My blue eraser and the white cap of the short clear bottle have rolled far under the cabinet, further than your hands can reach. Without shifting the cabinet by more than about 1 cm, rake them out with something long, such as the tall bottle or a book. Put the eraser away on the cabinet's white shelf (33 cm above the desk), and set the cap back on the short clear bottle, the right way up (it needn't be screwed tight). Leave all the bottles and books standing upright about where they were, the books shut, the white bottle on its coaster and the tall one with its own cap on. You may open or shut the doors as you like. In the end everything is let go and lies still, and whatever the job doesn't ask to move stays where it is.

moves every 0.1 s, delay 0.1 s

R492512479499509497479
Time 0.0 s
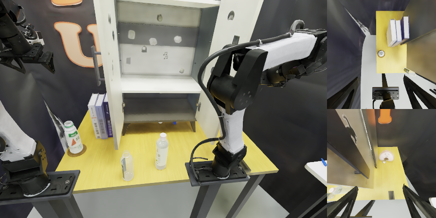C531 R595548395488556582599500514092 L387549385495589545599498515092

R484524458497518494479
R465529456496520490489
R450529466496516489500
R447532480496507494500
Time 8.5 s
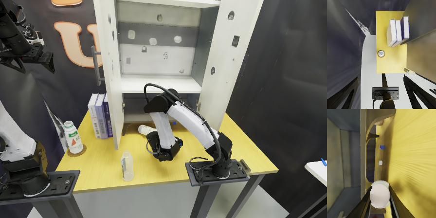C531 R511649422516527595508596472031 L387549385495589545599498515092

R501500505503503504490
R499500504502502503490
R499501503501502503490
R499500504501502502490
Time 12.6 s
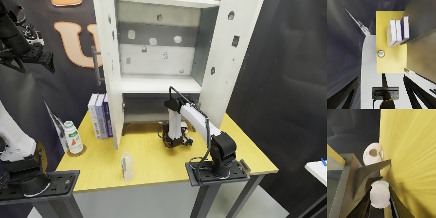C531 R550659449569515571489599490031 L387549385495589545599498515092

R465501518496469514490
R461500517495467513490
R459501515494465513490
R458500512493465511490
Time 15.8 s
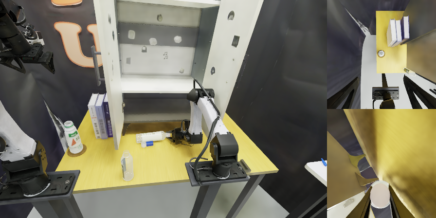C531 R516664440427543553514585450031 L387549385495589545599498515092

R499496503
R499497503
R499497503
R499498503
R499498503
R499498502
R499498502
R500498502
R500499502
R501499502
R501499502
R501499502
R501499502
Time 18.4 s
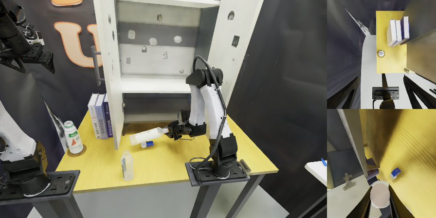C531 R509637419435555553537583459031 L387549385495589545599498515092

R500476472522492467490
R502477472522492468490
R504479473523492468490
R505480473523492468490
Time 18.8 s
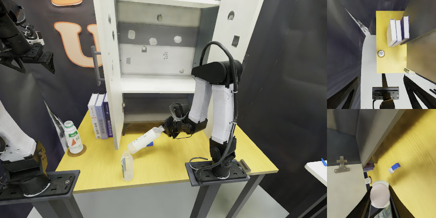C531 R504625408444559558563576484031 L387549385495589545599498515092

R507482474524491468490
R508483475524491468490
R511487476523491467490
R512491475523492466490
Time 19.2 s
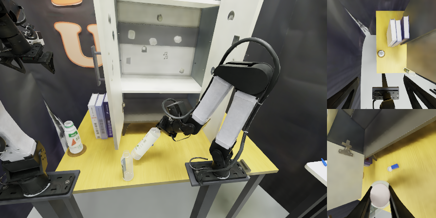C531 R502616398451558565581557511031 L387549385495589545599498515092

R514496477522492466490
R516500478522492465490
R518504480521492465490
R517505481520492466490
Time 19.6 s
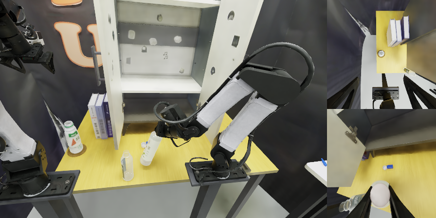C531 R502614388458557570591526533031 L387549385495589545599498515092

R516511489516495474490
R514513497512498482490
R514518502507501487490
R516524501504501488490
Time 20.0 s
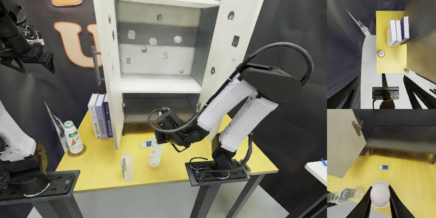C531 R503615385463554575591508540031 L387549385495589545599498515092

R513520500502501490490
R513516499502500490490
R512513499501500491490
R512512500501500492490
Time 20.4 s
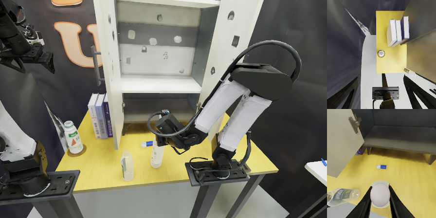C531 R504616385464554576592506539031 L387549385495589545599498515092

R511512500501500492490
R511512499501500492490
R509509500501501493490
R506505500501501496490
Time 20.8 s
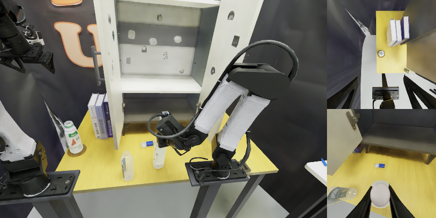C531 R506619385466555576592501539031 L387549385495589545599498515092

R504503500
R502502500
R501502499
hold
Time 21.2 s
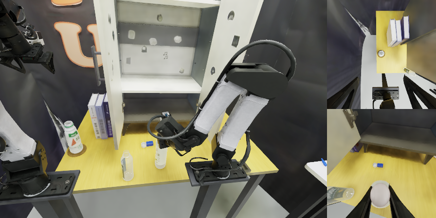C531 R506619385468555577592499539031 L387549385495589545599498515092

hold
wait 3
R500500500500500500540
R500500500500500500540
R500500500499500500533
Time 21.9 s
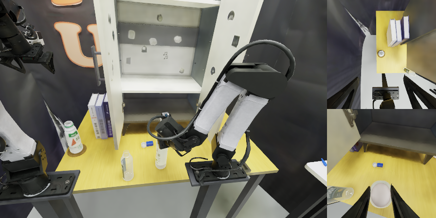C531 R507619385468555577592499539069 L387549385495589545599498515092

hold
hold
R498498500
R498498500
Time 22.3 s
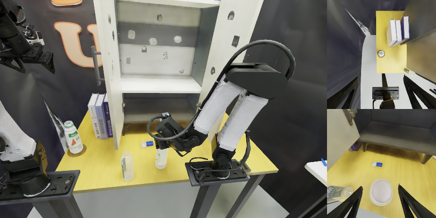C531 R507620385469556577592497539072 L387549385495589545599498515092

R498498500
R498493499
R498488498
R496483497500500503500
R493480497501500505500
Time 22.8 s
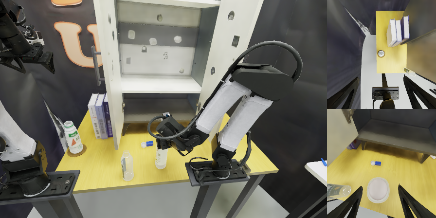C531 R510619384471558576592495539072 L387549385495589545599498515092

R491477498501500505500
R491475498502500505500
R491474498502501505500
R492473499502501505500
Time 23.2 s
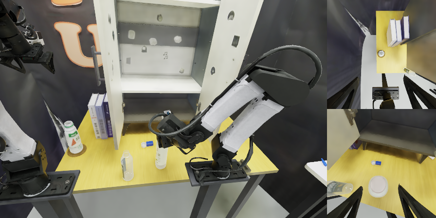C531 R510615382470558575591495541072 L387549385495589545599498515092

R490475501501501504500
R489476503501500504500
R481483512498495499500
R474490521495490494500
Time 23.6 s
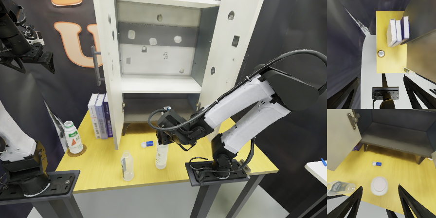C531 R509610383469559575591496540072 L387549385495589545599498515092

R467499528491483488500
R461506529489476485500
R459511530488470485500
R457514530488466487500
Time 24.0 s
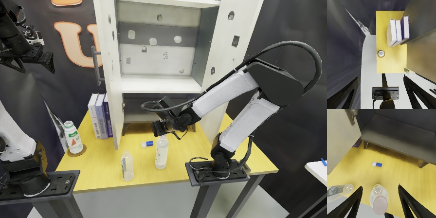C531 R502612394471571564585489551072 L387549385495589545599498515092

R458520530488463489500
R459525530488460490500
R465532528489458492475
R471536526490457494475
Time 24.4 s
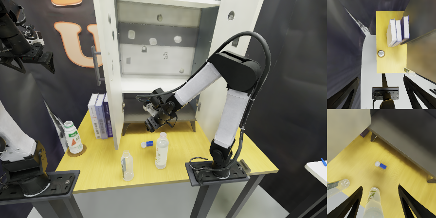C531 R493622406466584543565488575060 L387549385495589545599498515092

R479542521491456497488
R483544518492456499500
R488547516493455501500
R490548515495455504500
